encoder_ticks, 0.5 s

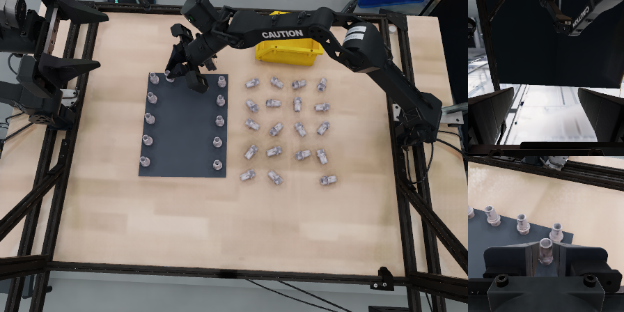R joints -19 147 117 -10 -32 156, 133 182 55, -28 78 -56, 94 34 0, 15. L joints 0 25 44 -21 0 1, 0 223 362, 0 -100 -4, 100 0 1, 80. Camera -296 -3 768, 28 0 -96, 4 -100 1
1829,3719,3376,1929,1689,3818,15,2048,2337,2544,1815,2043,2056,80

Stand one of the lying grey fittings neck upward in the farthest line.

1828,3728,3375,1937,1689,3817,0,2048,2337,2544,1815,2043,2056,80
